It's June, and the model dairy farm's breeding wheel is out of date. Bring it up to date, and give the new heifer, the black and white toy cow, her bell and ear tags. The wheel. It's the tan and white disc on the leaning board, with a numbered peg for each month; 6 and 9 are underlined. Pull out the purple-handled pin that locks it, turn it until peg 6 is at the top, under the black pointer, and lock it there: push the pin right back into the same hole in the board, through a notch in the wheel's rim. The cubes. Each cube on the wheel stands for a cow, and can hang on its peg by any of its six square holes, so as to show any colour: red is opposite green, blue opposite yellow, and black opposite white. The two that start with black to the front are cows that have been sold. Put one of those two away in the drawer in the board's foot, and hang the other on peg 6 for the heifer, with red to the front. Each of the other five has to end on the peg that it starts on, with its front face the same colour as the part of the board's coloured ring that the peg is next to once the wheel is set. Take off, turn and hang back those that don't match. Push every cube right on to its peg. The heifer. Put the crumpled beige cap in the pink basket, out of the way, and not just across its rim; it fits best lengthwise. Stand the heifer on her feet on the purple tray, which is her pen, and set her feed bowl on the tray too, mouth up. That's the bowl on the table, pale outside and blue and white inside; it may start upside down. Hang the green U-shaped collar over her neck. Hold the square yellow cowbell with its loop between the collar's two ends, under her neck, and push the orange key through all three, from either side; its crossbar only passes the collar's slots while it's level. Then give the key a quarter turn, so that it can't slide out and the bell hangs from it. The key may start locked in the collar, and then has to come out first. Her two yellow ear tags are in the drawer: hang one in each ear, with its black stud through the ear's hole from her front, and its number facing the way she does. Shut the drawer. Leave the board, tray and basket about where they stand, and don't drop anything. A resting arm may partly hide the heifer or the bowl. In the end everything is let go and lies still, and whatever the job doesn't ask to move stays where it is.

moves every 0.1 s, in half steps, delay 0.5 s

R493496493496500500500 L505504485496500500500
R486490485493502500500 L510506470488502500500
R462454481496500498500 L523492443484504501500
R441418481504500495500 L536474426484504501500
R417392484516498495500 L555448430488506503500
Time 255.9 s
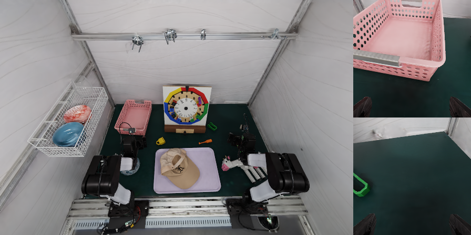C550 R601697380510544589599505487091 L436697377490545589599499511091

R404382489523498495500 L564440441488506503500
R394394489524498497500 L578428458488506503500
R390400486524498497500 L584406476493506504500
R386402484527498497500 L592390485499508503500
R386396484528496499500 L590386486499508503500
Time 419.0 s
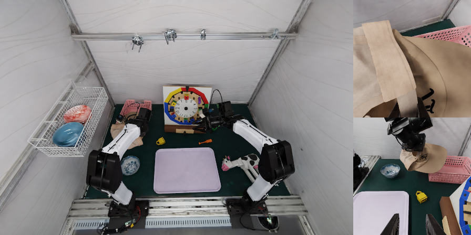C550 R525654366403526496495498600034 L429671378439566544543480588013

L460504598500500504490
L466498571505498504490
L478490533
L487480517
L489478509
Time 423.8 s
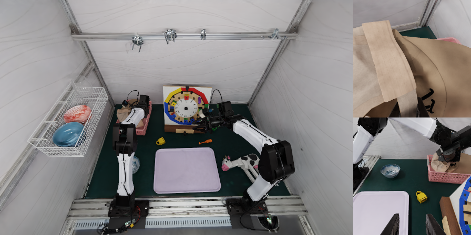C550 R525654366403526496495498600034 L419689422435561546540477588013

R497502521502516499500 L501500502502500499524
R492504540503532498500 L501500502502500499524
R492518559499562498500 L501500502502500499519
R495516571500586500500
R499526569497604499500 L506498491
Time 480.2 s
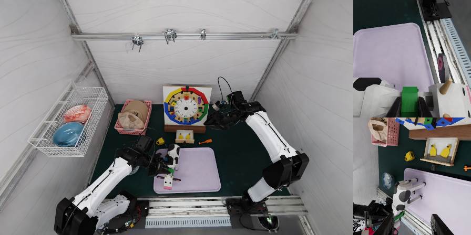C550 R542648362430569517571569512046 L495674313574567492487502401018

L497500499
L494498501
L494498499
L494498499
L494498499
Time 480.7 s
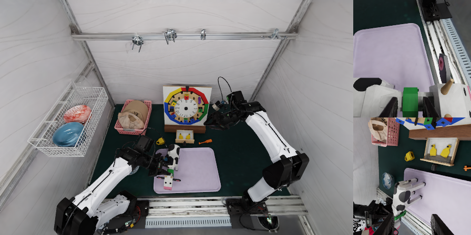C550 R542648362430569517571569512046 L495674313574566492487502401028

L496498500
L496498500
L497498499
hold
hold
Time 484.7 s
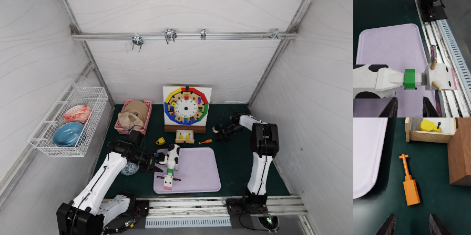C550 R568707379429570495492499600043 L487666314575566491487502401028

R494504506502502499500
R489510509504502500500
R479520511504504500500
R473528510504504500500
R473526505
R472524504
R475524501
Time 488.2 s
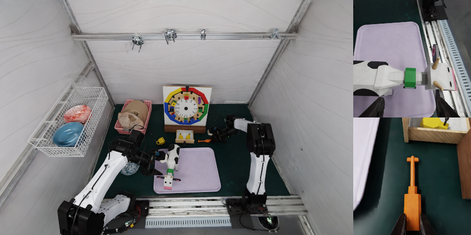C550 R561714379429570495493499600019 L486667315573567490492494400060

R500412500 L480476555429410526500
R501404506507500500490 L481476557432410526500
R499424510510500501490 L479476558433408525500
R500446507510500501490 L479478558435408524500
R500464504507500500490 L481484564441404523500
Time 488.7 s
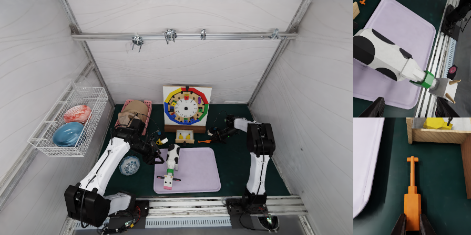C550 R562712377429570492493504600019 L484662328565575493543455422060

R499470503 L481492568444404523500
R500470504506500501490 L483520574449402520500
R500470504 L484542581452402518500
R500470504506500501490 L483568582455398519500
R500472504507500500490 L483580586458398517500
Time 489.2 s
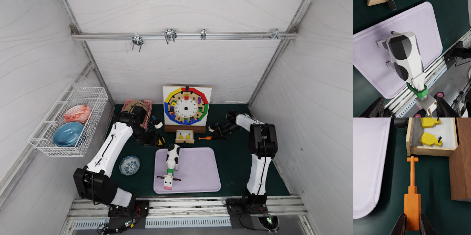C550 R561704378429570493493502600019 L481657341558582495579443476060

R499476503 L483590586461396517500
R499486503 L481596583460396518500
L481598583461394517500
L480598581464392518500
R500504500 L479598577466392517500
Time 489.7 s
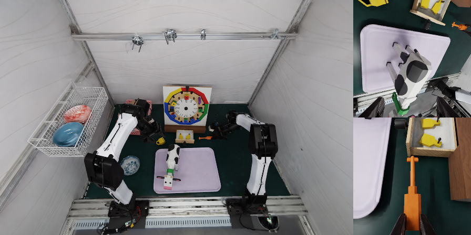C550 R561702379429570494493501600019 L479665354549587499580455540060

R500504500 L478598575467392518500
R500504500 L478598570468396517500
R500504500 L479594568473402517500
R500504500 L485566554482430513500
R500504500 L490542541490456511500
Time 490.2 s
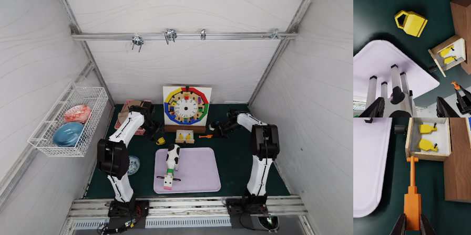C550 R561700379429571496493499600019 L476684367539592502543480588060

R500504500 L492516529498476508500
R500504500 L493506519501486506500
R500504500 L493504511500492504500
R500504500 L494504509500494504500
R500504500 L494504506500496504500
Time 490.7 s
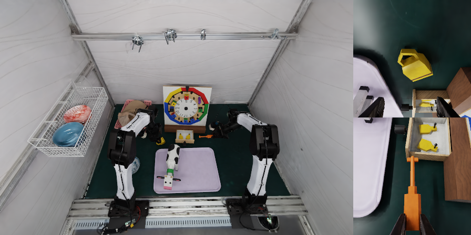C550 R561700379429571496493499600019 L474700375531595501499499600060

R500504500 L494504506500496504500
L494504506
L496502505
L498502504
hold
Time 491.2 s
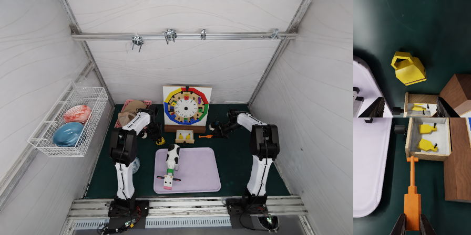C550 R561700379429571496493499600019 L474701377530595502493500600060

hold
hold
hold
hold
hold
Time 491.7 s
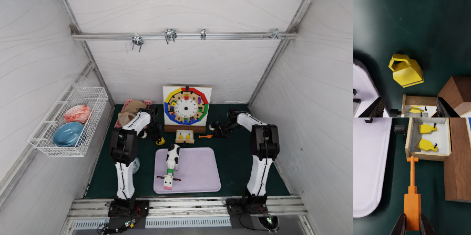C550 R561700379429571496493499600019 L473702378528596503491499600060

L506508501502500499500
L510514505504498500500
L513524506
L514532500
L513534494
L512534493
L513528487
L512526485496500500500
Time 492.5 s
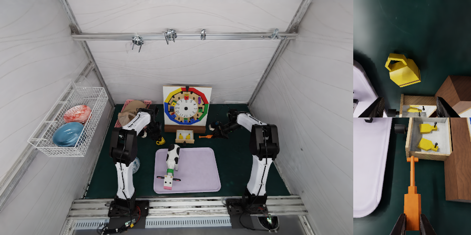C550 R561700379429571495493499600019 L474702379528596505490498599060

L512526481494500501500
L510522482
L508520483
L507516484
L506514487
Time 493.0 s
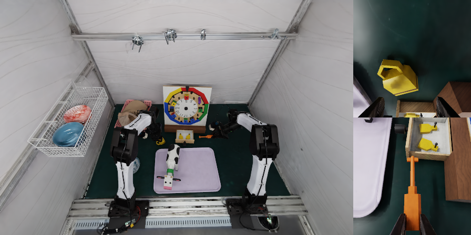C550 R561700379429571495493499600019 L474706380528596506489497599060

L506514487
L505512485
L506510487
L505506492
hold
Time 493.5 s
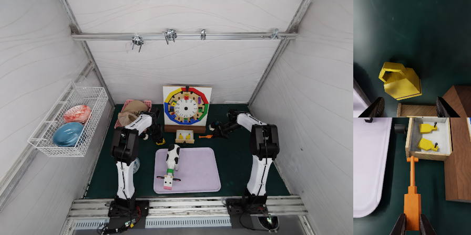C550 R561700379429571495493499600019 L475707379528596506488498599060

hold
hold
hold
hold
L501502502
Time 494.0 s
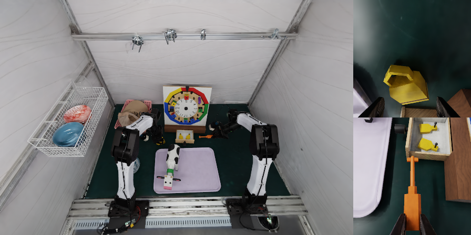C550 R561700379429571495493499600019 L476709377528596504489499599060

L502506503
L503512505
L505518504502500499500
L505516504
L504514500
L504512500500502500500
L504510500
L503506501
L503504501
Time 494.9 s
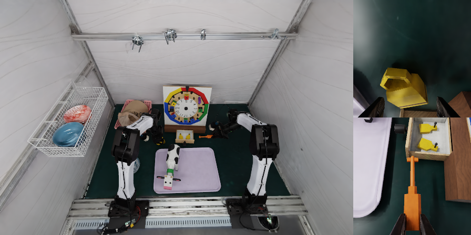C550 R561700379429571496493499600019 L476711378528596504489499599060

hold
hold
R492498495503504501490 L501502502500500500467
R486496490504508500490 L501502502500500500467
R466490453504512502490 L501502502500500500481
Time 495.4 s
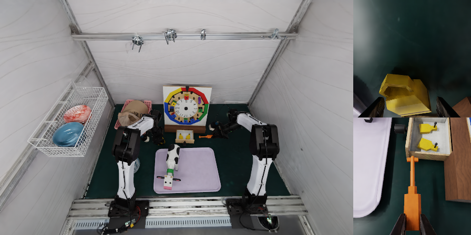C550 R561700379429571496493499600019 L476712377528596504489499599060

R450474423507516503490 L501500502500500500482
R435456399508518502490 L500494496498500501482
R430450395511520503490 L498488489494502501490
R432460391508522502490 L497462483493506500490
R437470388504526500490 L495436477491508501490
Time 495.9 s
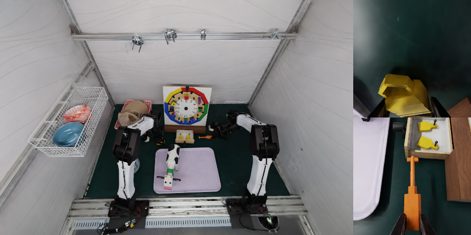C550 R560703376429571496496501600019 L476713377528596504489499599046

R441478391502528496490 L500414474499528494490
R443478394502530496490 L504398472504546488490
R445478400505532497490 L508394460512572478490
R450480404505534497490 L514392454521592470490
R453482414507532500490 L514398444526602462490
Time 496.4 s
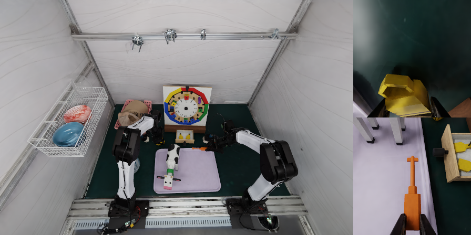C550 R545697348428570500502502600019 L476711376527596500490503599046

R456482422508530502490 L510404440528604459490
R466488446508520502490 L507408439532602457490
R474488467509512504490 L508412434535602454490
R488492496510510505490 L509414431540600451490
R494492506511506507490 L509416428541596448490
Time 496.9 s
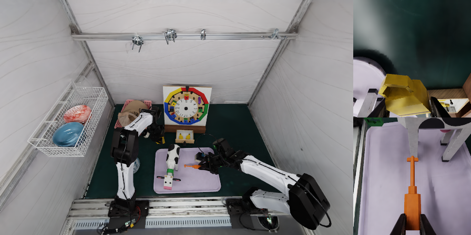C550 R532693319430572503507502600019 L478699370534594492530498596046

R496490512511504507490 L509416428547592447490
R495488515511504507490 L510416430550590445490
R495488515511504507490 L510416433557588441490
R495488515511504507490 L511418439562584440490
R495488515511504507490 L512438443570580438490
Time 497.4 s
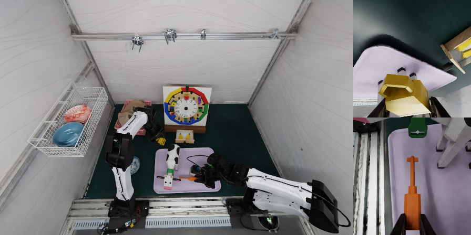C550 R527692307431573504508502600019 L479689362548586483571474565046

R496490512509504506490 L514454447577578438490
R496494509508502505490 L515482448583574436490
R499498506 L516500457589570435490
L515516460593564434490
L515520464598560434490
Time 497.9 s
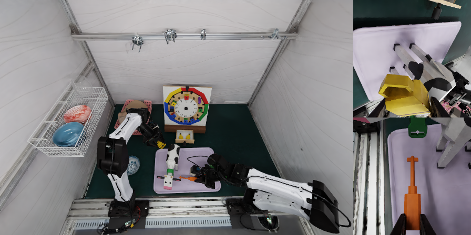C550 R527692308431572505509501600019 L480679352561576477579440512046

L515520467604554433490
L514518470609550432490
L514520470612544434490
L514520473615540435490
L514520473619534437490
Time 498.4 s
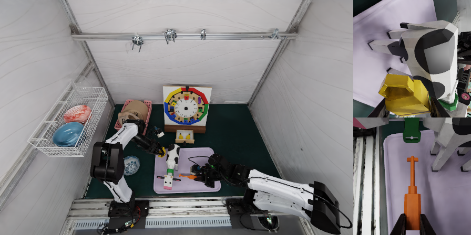C550 R527691309429570509510497599019 L482686337575561473545424453046

L513522475622528438490
L511524472613522443490
L508526471605516446490
L507518477569508459490
L503510479539500471490
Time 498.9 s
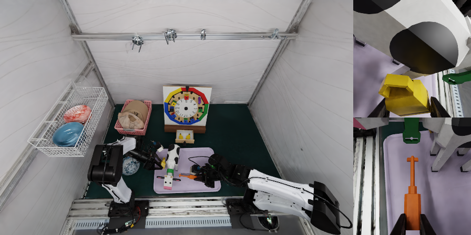C550 R527691309429570509510497599019 L482695327585548477507447416046

L499500472503498479490
L499492472492496484490
L500480493498496485490
L501476506500496486490
L500478504500496488490
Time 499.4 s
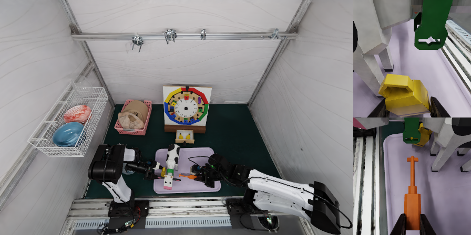C550 R527691309429570509510497599019 L484704319593536487485502401046

L499484503499498491490
L498490501
L498494501
hold
hold
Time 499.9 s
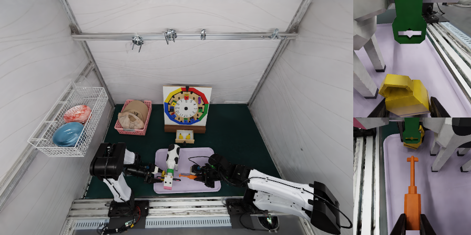C550 R527691309429570509510497599019 L484705315594530488487502401046

hold
hold
hold
hold
hold
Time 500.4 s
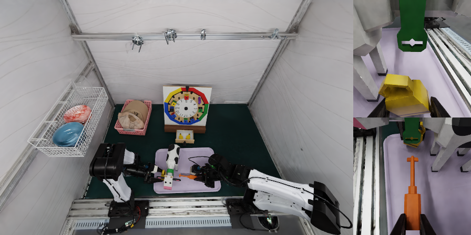C550 R527691309429570509510497599019 L484703315596527489488501401046

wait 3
L499502503499500503490
L498502504498498504490
L498500504494494506490
L497500502490492506490
L496498498486490508490
L496498498482490509490
L496498498482490509490
L496498498482488509490
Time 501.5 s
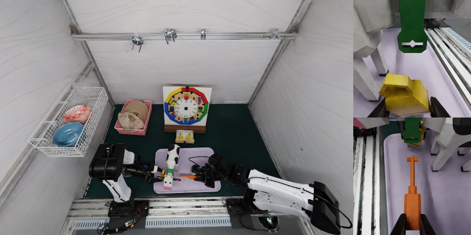C550 R527691309429570509510497599019 L484703316595528490489503401046

L497500495482488509490
L497500495482488509490
L496500498482488509490
L496500498482488509490
L496500498482488509490
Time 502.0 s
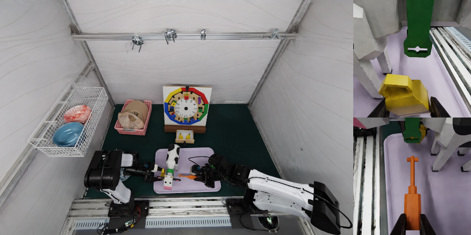C550 R527691309429570509510497599019 L483701317595532494494500400046

L496500498482488509490
L496500498481490507490
L498500497483490506490
L498500497484490508490
L497498495484488508490
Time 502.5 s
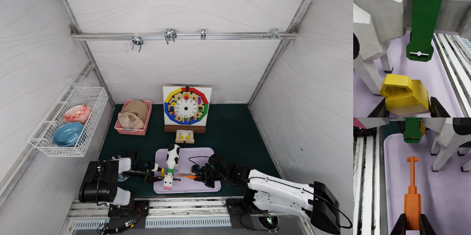C550 R527691309429570509510497599019 L483699316594535498499496400046

L497498495482488509490
L499500494481488507490
L499502494481490507490
L499502494483490506490
L499502494487492506490
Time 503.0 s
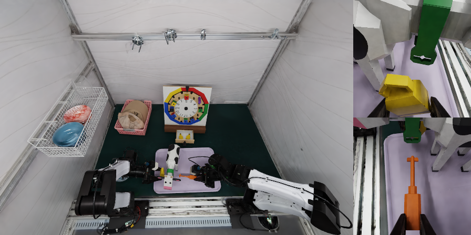C550 R527691309429570509510497599019 L482698316592539502505492400046

L500502496490496504490
L501504494492498503490
L501506494492498503490
L501506497492498503490
L502506496494498501490
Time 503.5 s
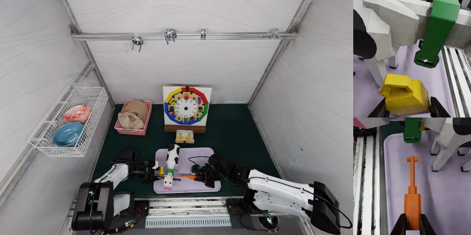C550 R527691309429570509510497599019 L481696317590543506512489401046

L502506496491498501490
L502504496494500501490
hold
hold
hold
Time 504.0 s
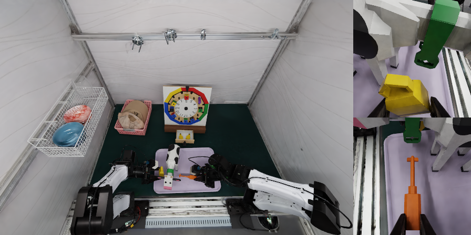C550 R527691309429570509510497599019 L481695317590544507513488402046

hold
L484500493490500511490
L470500486479502520490
L437474490466502536490
L410450495456504546490
